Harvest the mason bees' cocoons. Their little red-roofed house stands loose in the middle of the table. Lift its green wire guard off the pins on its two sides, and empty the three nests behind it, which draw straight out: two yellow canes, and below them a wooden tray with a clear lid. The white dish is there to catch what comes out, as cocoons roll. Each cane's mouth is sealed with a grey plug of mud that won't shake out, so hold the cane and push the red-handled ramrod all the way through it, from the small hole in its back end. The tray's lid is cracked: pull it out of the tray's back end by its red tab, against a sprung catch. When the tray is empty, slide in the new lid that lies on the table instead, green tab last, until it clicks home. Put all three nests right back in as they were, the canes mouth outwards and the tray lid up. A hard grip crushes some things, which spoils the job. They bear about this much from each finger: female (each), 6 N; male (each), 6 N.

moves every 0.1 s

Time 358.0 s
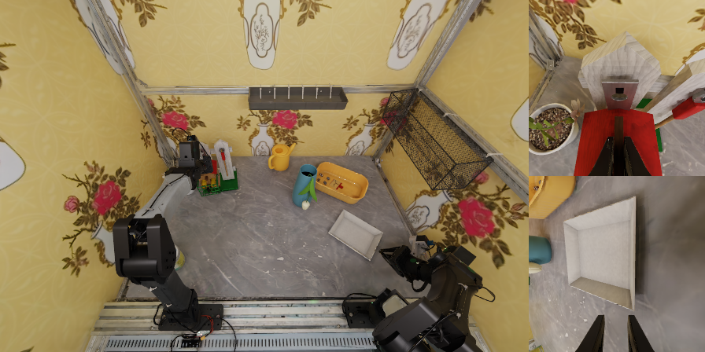C550 R604681310473575560560562449020 L433650396490560579598494517008

L500493502
L500494502
L500494502
L500494502
L500494502
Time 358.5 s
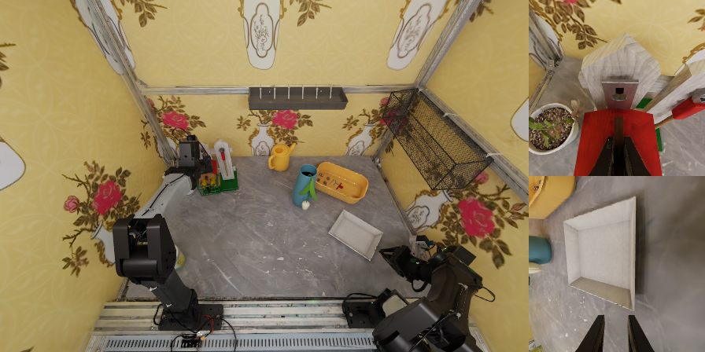C550 R604681310473575560560562449020 L433650396490560579598494517008

L500495502
L500495502
L500495502
L500496502
L500496502
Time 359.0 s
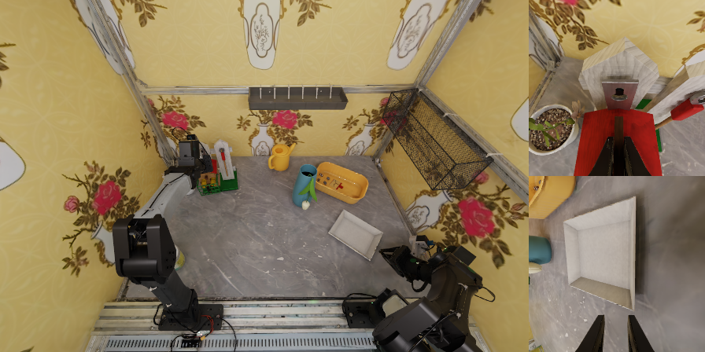C550 R604681310473575560560562449020 L433649396490560579598494517008

L500497502
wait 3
L500501500
L499501501
L498501501
L498501502
L498501502
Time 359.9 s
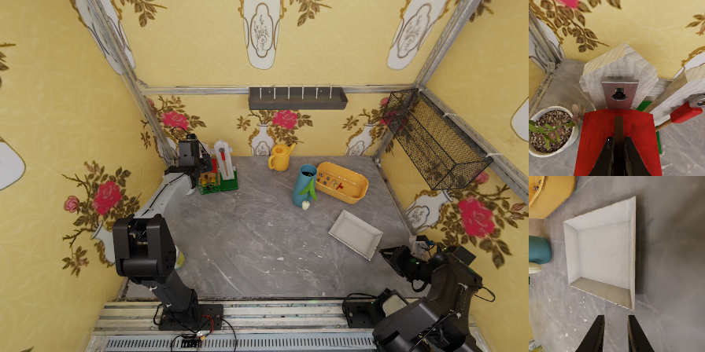C550 R604681310473575560560562449020 L433649397490559580598494517008

L498501503
L499501502
L499501502
L499503499
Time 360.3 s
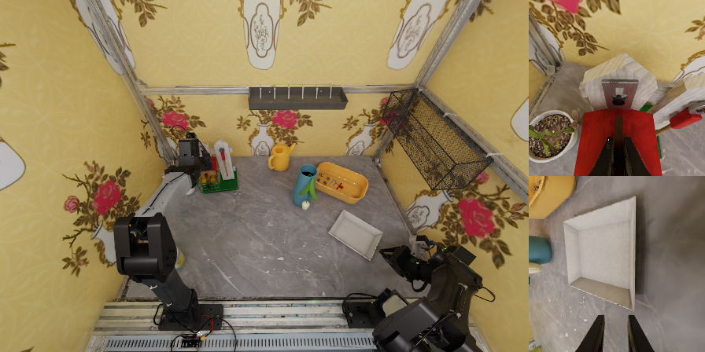C550 R604681310473575560560562449020 L433648398490558581598493517008

L499504499
L499504499
L499504499
L499504499
L499504499
L499503499
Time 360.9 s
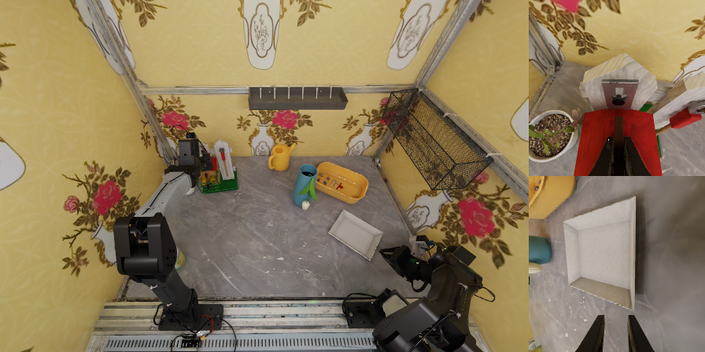C550 R604681310473575560560562449020 L433648398490558581598493517008

L499503499
L499506499
L499508499500501500493
L499510500
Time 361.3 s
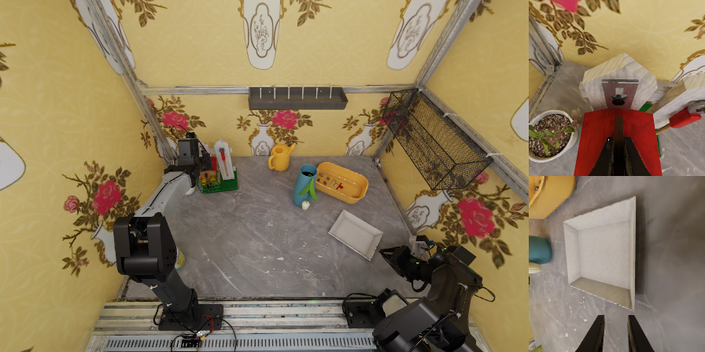C550 R604681310473575560560562449020 L433648398491558581598493516008

L499513500500501501493
L501515499500501502493
L502517499500501503494
L502519498500500504493
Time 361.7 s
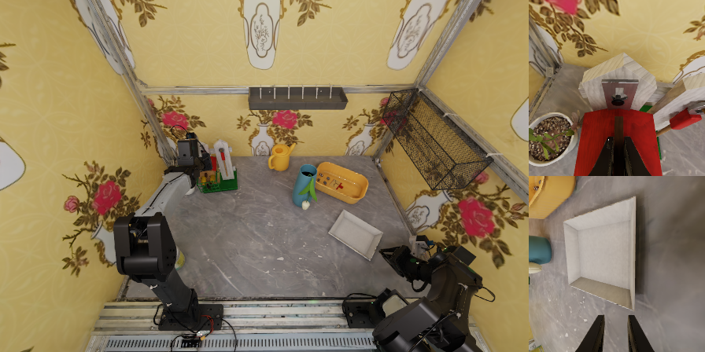C550 R604681310473575560560562449020 L433648399491556582599494516008

L502521497499500505494
L502521496498500504493
L502518496498500503493
L502515496498500503493
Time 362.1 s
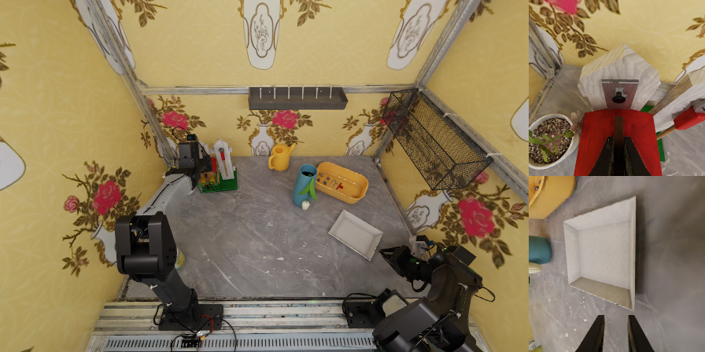C550 R604681310473575560560562449020 L432650399490556582599495515008

L503514496498500502493
L503514496498500502493
L503514496498500502493
L501512496498499502493
L501508496
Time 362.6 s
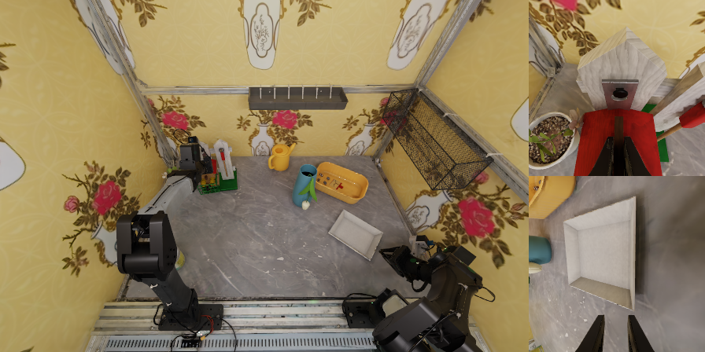C550 R604681310474575560560562449020 L432653399489556582599497516008

L501504496
L501502497
L501502497
L501502497
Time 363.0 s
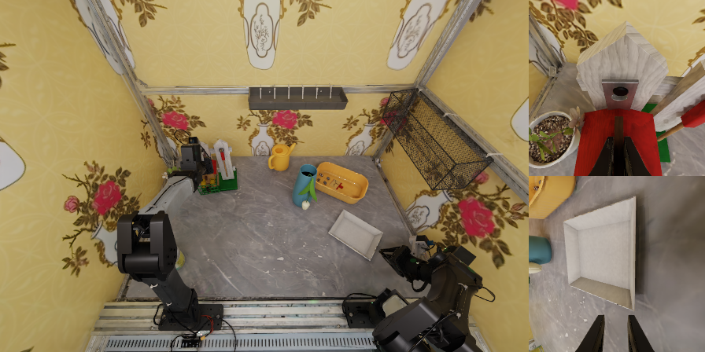C550 R604681310474575560560562449020 L432653399488556582599498516008

L501502497
L501502497
L501502497
L501502497
L501502497
L500502497
L501502497
L501502497
L501502498
L501502498
L501502498
L500502498
L500502498
L500502498
L500502498
L501502498498501500523
L501502498499501500523
L501502498499501500518
L500506499
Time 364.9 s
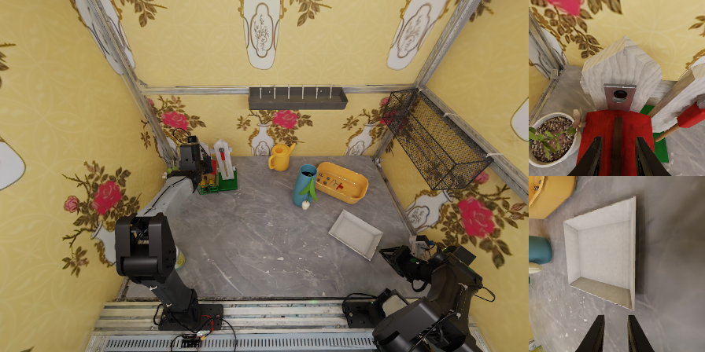C550 R604681310474575560560562449020 L432651398488555583599498516029

L500510500497500500500
L500511500497500500500
L500504495497500500500
L501497490
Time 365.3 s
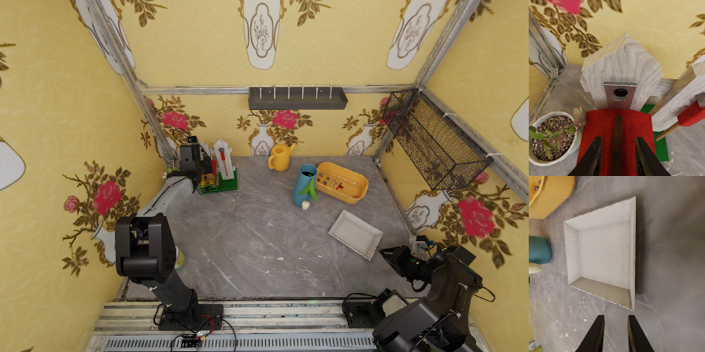C550 R604681310474575560560562449020 L432651398488556582599498516029

L502491480499501500500
L504483472502502501500
L508485463506504501500
L511490461510506502500
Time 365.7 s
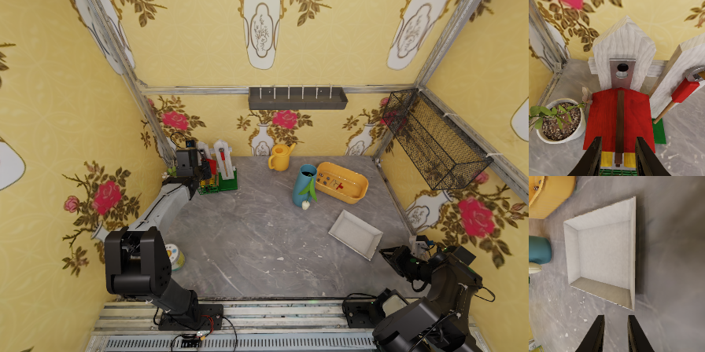C550 R604681310474575560560562449020 L433650387489556582599498515029

L510496471509505502500
L509496477511505502500
L508492482513505502500
L508492479514506502500
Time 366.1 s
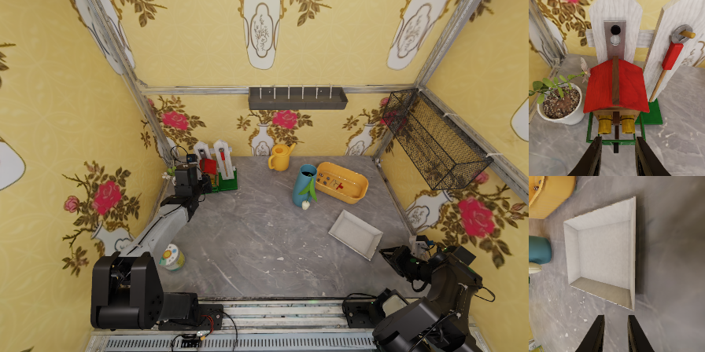C550 R604681310474575560560562449020 L435653378491552585599499511029

L507487488512505502500
L507484493512504502500
L506486495511504501500
L506491491509503501500
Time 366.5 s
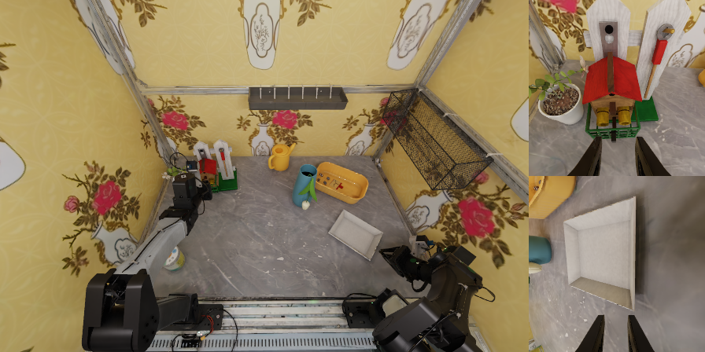C550 R604681310474575560560562449020 L437652372494546589600500507029

L505491492508503501500
L504489494508503501500
L504490495508502501500
L504492495507502501500
